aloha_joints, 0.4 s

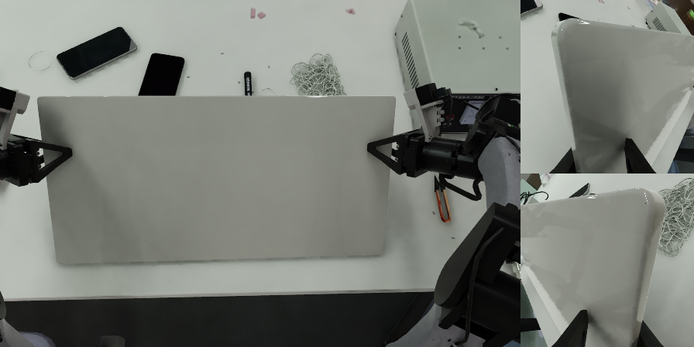R joints -27 108 81 -54 -57 -41, 399 -271 144, 46 71 -52, 48 -70 -53, 37. L joints 29 107 79 -52 60 41, 390 284 141, 49 -71 -51, -47 -70 54, 37. Camera -2 2 856, 44 -7 -90, -3 -100 6
[0.512, 1.861, 1.375, -0.907, 1.046, 0.712, 0.40, -0.472, 1.880, 1.417, -0.941, -0.996, -0.715, 0.40]

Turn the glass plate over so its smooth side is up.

[0.401, 2.024, 1.530, -1.052, 1.093, 0.552, 0.35, -0.387, 2.021, 1.547, -1.089, -1.061, -0.581, 0.36]
